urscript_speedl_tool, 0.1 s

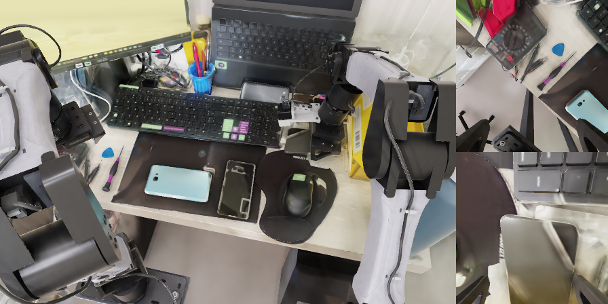R 205 684 490, -18 98 -1, 11 3 99, 91. L -300 552 375, -11 98 16, 83 0 55, 92. Camera 715, 0 83 55, 100 0 0

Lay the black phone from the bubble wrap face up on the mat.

speedl(in_tool([0.006, -0.004, -0.001, 0.00, 0.00, 0.00]), a=5) # right
rq_move(2) # right
speedl(in_tool([0.000, 0.000, 0.000, 0.00, 0.00, 0.00]), a=5) # left
rq_move(0) # left
